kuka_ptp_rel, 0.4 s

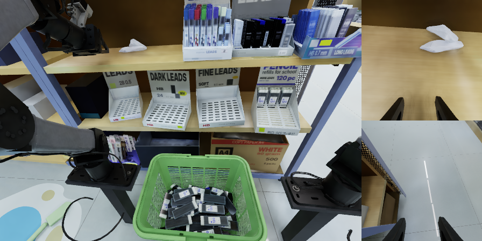R joints -63 86 90 -59 -43 -46, 267 -575 286, 80 -5 -60, -6 -100 0, 46. L joints 19 47 63 -50 16 7, 259 354 295, 83 0 -55, 4 -100 5, 44. Camera -244 -1 405, 78 17 -61, 15 -99 -8

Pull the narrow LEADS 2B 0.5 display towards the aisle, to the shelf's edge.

R: PTP_REL {A1 2.44, A2 -12.04, A3 -10.81, A4 1.56, A5 9.70, A6 10.74}
R: GRIP(37.6)
L: PTP_REL {A1 5.71, A2 -11.72, A3 -5.30, A4 -3.90, A5 0.11, A6 -5.02}
L: GRIP(34.2)
